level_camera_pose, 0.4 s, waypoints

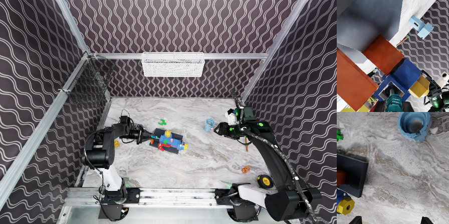R 279 670 385, -32 85 42, 92 38 -7, 55. L -106 780 418, 94 35 7, 22 -72 66, 16. Camera 890, 0 79 62, 100 0 0
R570668346468585542592538493055 L474695355594535507522428566016

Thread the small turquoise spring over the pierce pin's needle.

R570668346468585542592538493056 L476696353594535507521429567000
